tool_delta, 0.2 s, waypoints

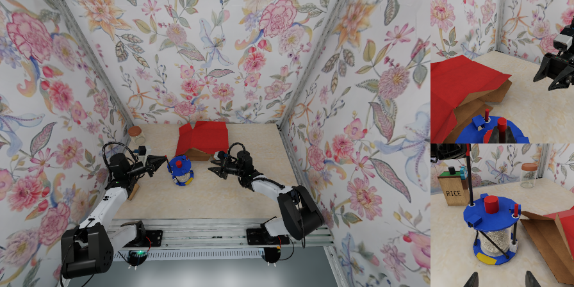R -19 701 417, -93 23 29, 30 1 95, 40. L -244 632 414, 86 7 51, 51 -10 -85, 6. Camera 881, 0 78 63, 100 0 0

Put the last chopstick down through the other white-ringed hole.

R500500500500500500499 L488507495502506507494
